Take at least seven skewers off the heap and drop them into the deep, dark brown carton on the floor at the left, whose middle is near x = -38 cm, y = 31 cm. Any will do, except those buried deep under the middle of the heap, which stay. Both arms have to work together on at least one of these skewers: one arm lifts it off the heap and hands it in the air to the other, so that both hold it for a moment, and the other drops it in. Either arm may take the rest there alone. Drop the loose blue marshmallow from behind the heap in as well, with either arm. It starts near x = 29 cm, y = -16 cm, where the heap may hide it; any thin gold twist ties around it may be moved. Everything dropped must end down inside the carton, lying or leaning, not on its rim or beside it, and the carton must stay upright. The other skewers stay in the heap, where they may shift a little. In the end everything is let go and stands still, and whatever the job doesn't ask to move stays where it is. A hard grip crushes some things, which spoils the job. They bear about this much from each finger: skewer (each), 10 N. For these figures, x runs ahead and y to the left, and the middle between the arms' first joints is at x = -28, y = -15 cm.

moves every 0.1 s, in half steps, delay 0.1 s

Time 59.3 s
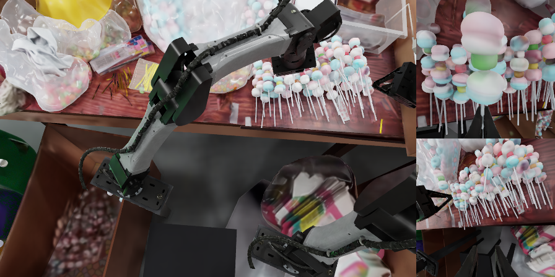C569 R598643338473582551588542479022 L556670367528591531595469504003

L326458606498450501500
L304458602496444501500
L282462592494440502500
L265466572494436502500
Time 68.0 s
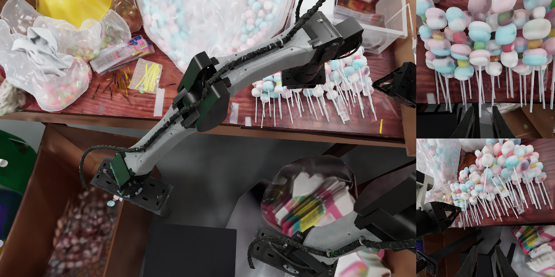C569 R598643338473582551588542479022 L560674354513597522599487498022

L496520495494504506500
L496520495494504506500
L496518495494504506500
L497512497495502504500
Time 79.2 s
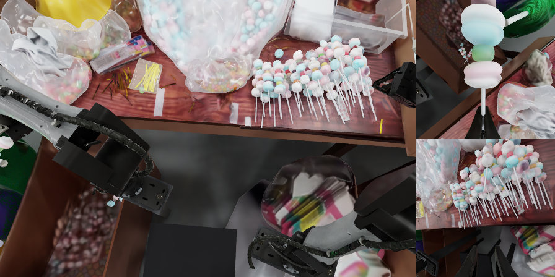C569 R598643338473582551588542478022 L395657317468595502429475566002

L515508487
L515506487
L515506487
L512504490
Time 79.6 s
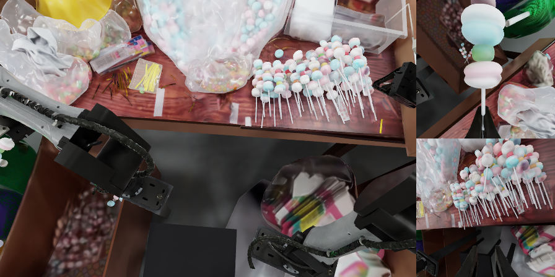C569 R598643338473582551588542478022 L396658316468595501429475565002

L508504493
L503502497
hold
hold
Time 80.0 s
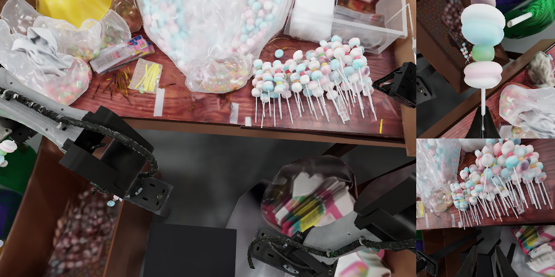C569 R598643338473582551588542478022 L397658315469595501428476565002

hold
hold
L498500501500500500520
L500500500500500500520
L500500500500500500511
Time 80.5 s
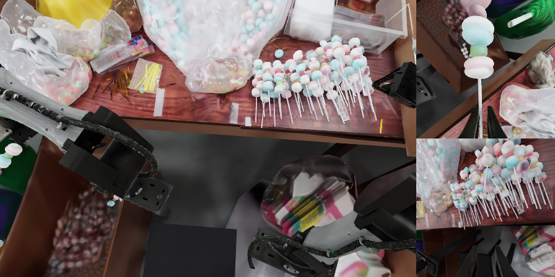C569 R598643338473582551588542478022 L397658315469595500428476565016

hold
hold
hold
hold
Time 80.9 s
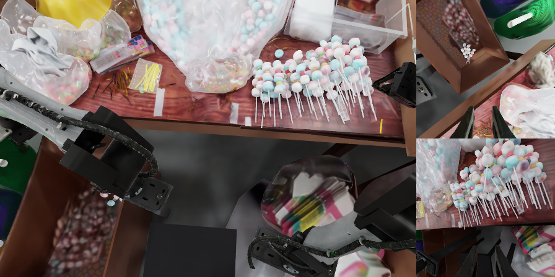C569 R598643338473582551588542478022 L397658315469595500428476565022

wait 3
L499500504500502500500
L500498513499506498500
L498496526499514498500
L499494544499522498500
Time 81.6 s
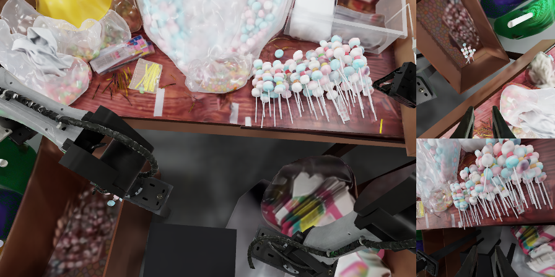C569 R598643338473582551588542478022 L397658315469595500428477565022

L499486563500530500500
L501482582498538501500
L507480594498544501500
L515482606498548501500
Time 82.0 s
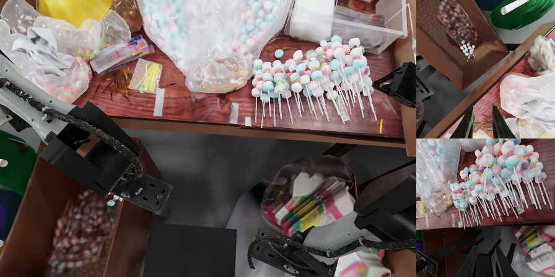C569 R598643338473582551588542478022 L398658325471596503438479575022

L527484617498554501500
L540486628496558501500
L556488636496562499500
L574492640494566500500
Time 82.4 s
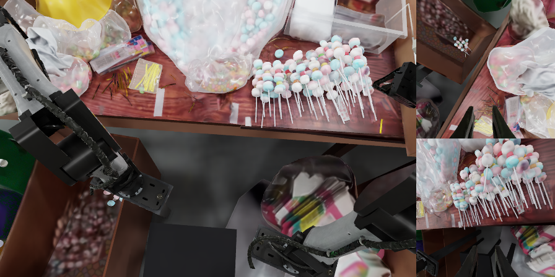C569 R598643338473582551588542478022 L403656344474596510462480590022

L595494640494568500500
L617500637494572500500
L638504630494572502500
L658508622492574502500
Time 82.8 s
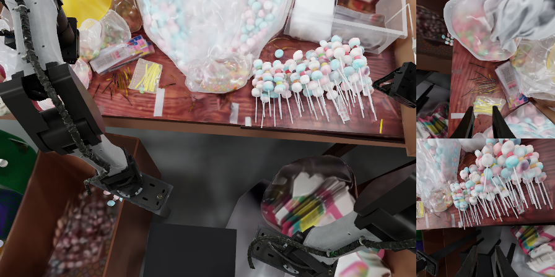C569 R598643338473582551588542478022 L420657367479597516498483599022

L679514609492576502500
L697518591492576502500
L710524568493576504500
L720528546493576504500
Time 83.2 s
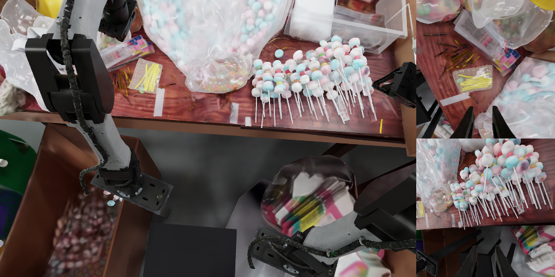C569 R598643338473582551588542478022 L450660385486597520539487591022

L725532523494574506500
L726536500494572506500
L722540474494570506500
L716540453494568506500
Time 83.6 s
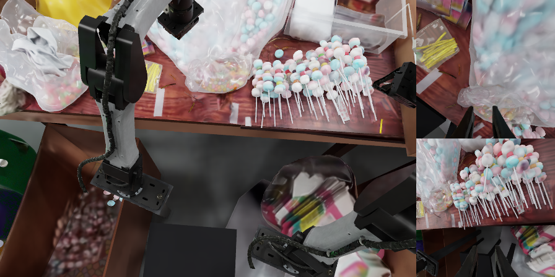C569 R598643338473582551588542478022 L489665388493597521572490568022

L703542433494566508500
L688542419496562508500
L670544408496558508500
L651542402496554508500
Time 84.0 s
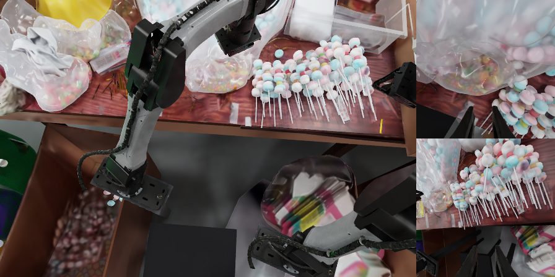C569 R598643338473582551588542478022 L523672376498598521592494538022

L631540404498550507500
L611538406498544507500
L590534415498538507500
L572528429497530505500
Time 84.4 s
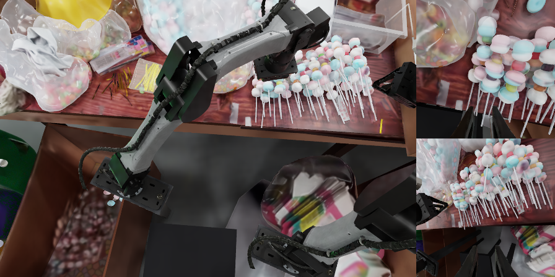C569 R598643338473582551588542478022 L545678360501598520599496513022

L551524444499524504500
L530518461499516504500
L515512481499510504500
L506510494499506504500
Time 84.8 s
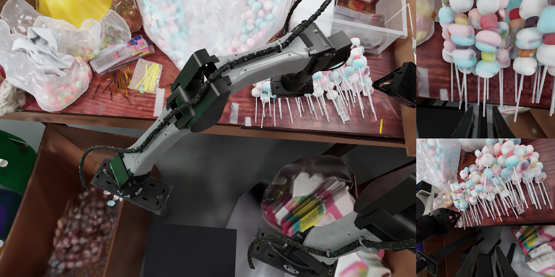C569 R598643338473582551588542478022 L553680351503598519600497502022

L504510499499504504500
L503510497
L503510497
L503510497
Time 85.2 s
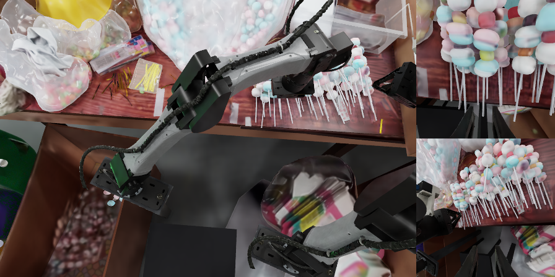C569 R598643338473582551588542478022 L553680350502598519600498501022

L503508497
L501506497
hold
hold
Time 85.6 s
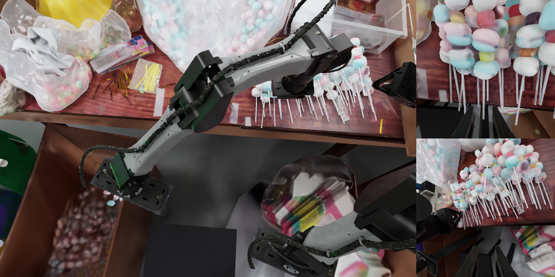C569 R598643338473582551588542478022 L553682351501598519600499500022

hold
L503512501
L503526501
L503538503
L501546504
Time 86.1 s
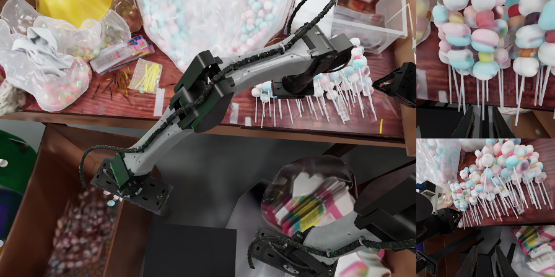C569 R598643338473582551588542478022 L553683351501598519600499500022

L504540505
L504534507
L506526505
L504526505
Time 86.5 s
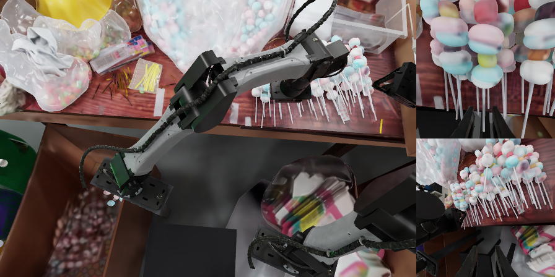C569 R598643338473582551588542478022 L553687351500598519600500499022

L504526505
L501530504
L499530504
L497528505
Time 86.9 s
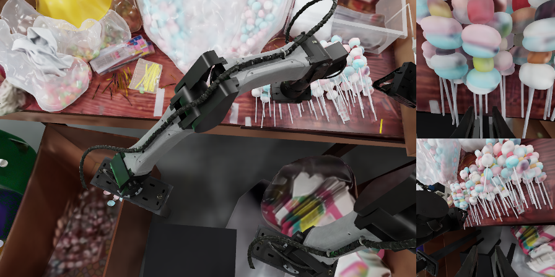C569 R598643338473582551588542478022 L554689351501598519600499499022

L497522505
L497516505
L497514503
L497514503
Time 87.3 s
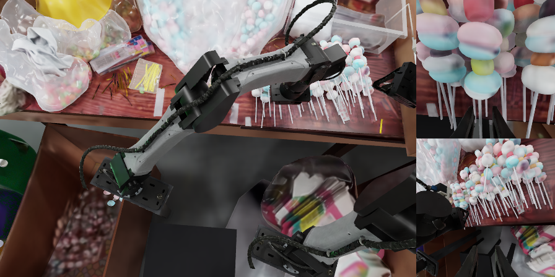C569 R598643338473582551588542478022 L554691351501598519600499499022

L497514503
L497510503
L497506503
L499504503
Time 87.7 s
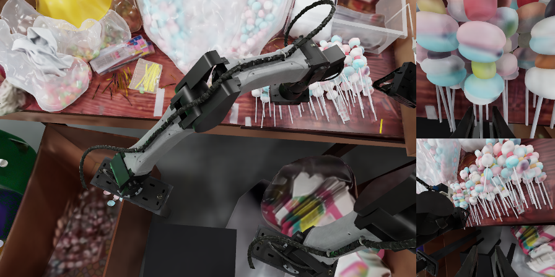C569 R598643338473582551588542478022 L554692351501598519600499499022

hold
hold
hold
hold
L502498499499502498484
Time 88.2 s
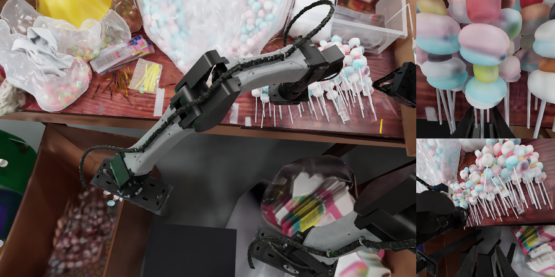C569 R598643338473582551588542478022 L554693352501598519600499499022

L501498497499502498484
L499498498500500500493
hold
hold
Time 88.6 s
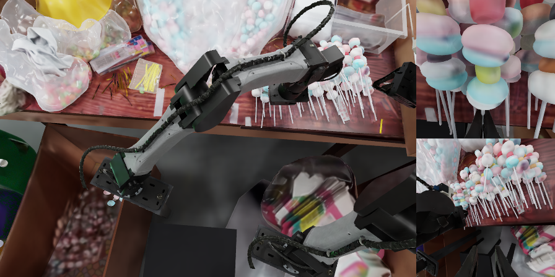C569 R598643338473582551588542478022 L554693352501598519600499499003

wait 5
L499488498
L501478497
L496456495501500497500
L492436494503500495500
L482422489505502490500
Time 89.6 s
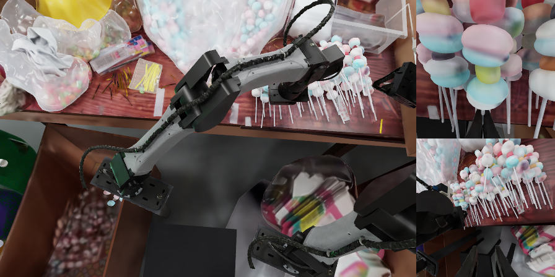C569 R598643338473582551588542478022 L553692351500598518600500499003

L474406483508502485500
L481418487508500485500
L499442496508500485500
L509470503505500490500
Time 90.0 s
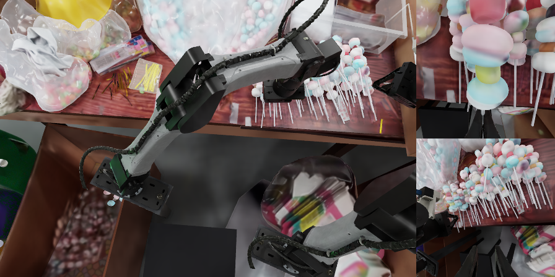C569 R598643338473582551588542478022 L548682349503598520600497499003

L506488500503500495500
L504488501
L506488500
L504488501
L503488501
L503488501
L503488501
L503490501
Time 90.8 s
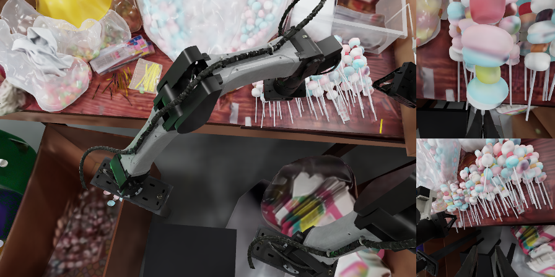C569 R598643338473582551588542478022 L549681349505598521600495499003

L501494502
hold
hold
hold
